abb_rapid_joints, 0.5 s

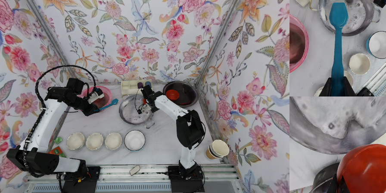R joints 30 107 87 -48 19 -90, 403 -128 133, 47 -10 -88, 79 48 38, 6. L joints -8 82 91 -80 18 34, 282 213 263, 28 -35 -89, -72 -69 5, 19. Camera -125 -64 872, 64 0 -77, -1 -100 0
T_ROB_R: MoveAbsJ [30.2,106.7,87.1,-48.1,18.6,-90.4], vmax, fine, tool0;
T_ROB_R: g_MoveTo 5.9;
T_ROB_L: MoveAbsJ [-7.5,81.6,91.4,-80.3,18.4,34.3], vmax, fine, tool0;
T_ROB_L: g_MoveTo 19.1;

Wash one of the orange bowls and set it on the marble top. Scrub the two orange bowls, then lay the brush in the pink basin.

T_ROB_R: MoveAbsJ [39.5,104.1,86.3,-44.6,24.6,-99.1], vmax, fine, tool0;
T_ROB_R: g_MoveTo 0.0;
T_ROB_L: MoveAbsJ [-18.5,89.7,94.0,-73.6,18.6,23.2], vmax, fine, tool0;
T_ROB_L: g_MoveTo 0.0;
